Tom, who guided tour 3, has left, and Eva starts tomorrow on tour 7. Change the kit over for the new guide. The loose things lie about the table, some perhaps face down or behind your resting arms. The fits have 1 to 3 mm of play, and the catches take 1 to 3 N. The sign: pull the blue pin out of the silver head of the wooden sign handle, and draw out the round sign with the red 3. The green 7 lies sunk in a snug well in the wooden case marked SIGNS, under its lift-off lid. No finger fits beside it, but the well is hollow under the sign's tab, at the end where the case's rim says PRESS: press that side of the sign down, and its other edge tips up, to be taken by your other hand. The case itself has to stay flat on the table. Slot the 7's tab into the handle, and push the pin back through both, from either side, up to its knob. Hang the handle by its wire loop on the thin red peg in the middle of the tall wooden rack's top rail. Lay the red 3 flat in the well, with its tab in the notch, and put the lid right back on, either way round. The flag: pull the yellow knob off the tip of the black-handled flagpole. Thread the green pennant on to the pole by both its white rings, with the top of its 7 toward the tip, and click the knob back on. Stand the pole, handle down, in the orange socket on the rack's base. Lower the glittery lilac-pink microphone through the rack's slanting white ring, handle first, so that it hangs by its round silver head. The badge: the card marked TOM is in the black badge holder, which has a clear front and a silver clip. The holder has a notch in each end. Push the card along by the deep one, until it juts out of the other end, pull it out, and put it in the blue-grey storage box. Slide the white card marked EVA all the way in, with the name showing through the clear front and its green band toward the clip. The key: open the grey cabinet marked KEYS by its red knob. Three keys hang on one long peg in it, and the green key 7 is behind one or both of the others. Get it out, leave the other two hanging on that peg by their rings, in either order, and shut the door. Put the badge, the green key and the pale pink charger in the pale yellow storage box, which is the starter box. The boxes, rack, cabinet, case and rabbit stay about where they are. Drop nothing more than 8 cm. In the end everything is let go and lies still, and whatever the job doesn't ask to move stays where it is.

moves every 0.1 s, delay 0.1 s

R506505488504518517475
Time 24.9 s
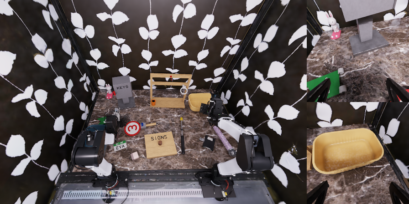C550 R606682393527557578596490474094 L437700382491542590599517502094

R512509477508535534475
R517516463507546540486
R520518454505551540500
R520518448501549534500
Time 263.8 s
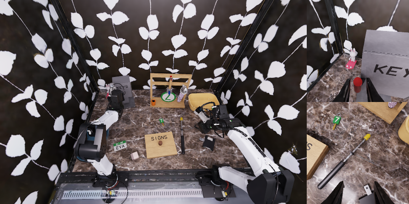C550 R573678353465582545580501560047 L431664408459526588591499542027

hold
hold
hold
R476492491499491499519 L509498474497500500500
R451484483498482497519 L517495448495501500500
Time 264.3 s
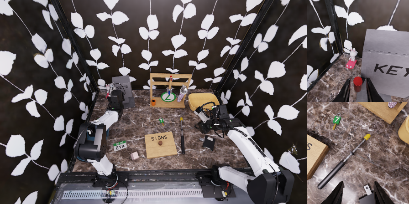C550 R572678353464582544579501562055 L431665407459526588591500542027

R433479476497476496511 L508525413473506496500
R433479475496476495500 L495554393454510493500
R437489475496478494500 L495564392448520483500
R437497475496478493500 L507569394448529473500
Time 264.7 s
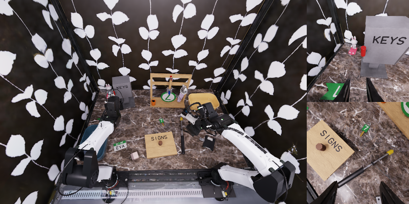C550 R547671344454584530554500584065 L432666379469547583594503533027

R436505475497477492500 L501549408458527478500
R435508477498477493500 L490527420470524487500
R435513478498477493500 L482506456486512497500
R434516479499476494500 L481488490499502504500
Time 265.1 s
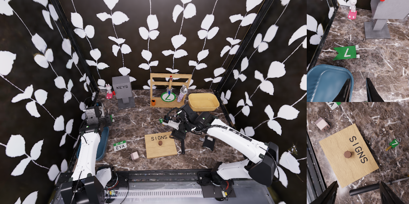C550 R524674334455588513528501596065 L423675354488573567598496521027

R434521480501474494500 L493486508503501505500
R434524480502473495500 L496488509503500503500
R434528481503472496500 L497491507502500502500
R434532481503471497500 L497493506
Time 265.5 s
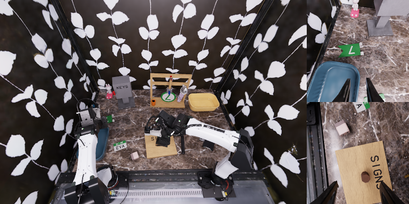C550 R503682325460592499500501600065 L422673355488572569598498519027

R436537481503471498500 L497493506
R437541480502470498500 L497493506
R439544480501472498500 L497494505
R439546479500474498500 L498497504
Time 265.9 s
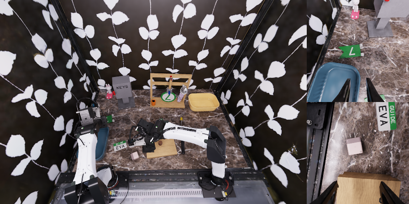C550 R482696319465593490471499596065 L421671356487571569598499520027

R461531484499483498500 L499499501
R482517489498492498500 L500500500
R500503494498498498500
R501498497
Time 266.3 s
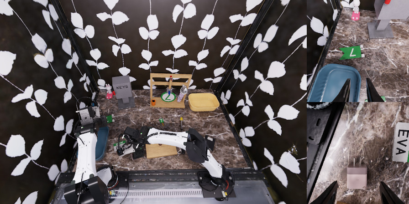C550 R472705315468594486459499591065 L421671356487571569598499520027

R502499499
R502499499
R502499499
R501499499
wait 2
